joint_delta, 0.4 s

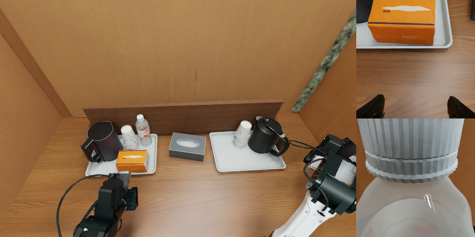R joints -43 124 73 30 43 8, 323 -711 142, 4 -97 -26, -99 -7 10, 62. L joints -10 33 28 -41 -8 -7, 216 233 153, 71 1 -70, 1 -100 0, 54. Camera -43 31 820, 69 0 -73, -2 -100 -2

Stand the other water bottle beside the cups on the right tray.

R505426502510518499488 L500500500500500500501
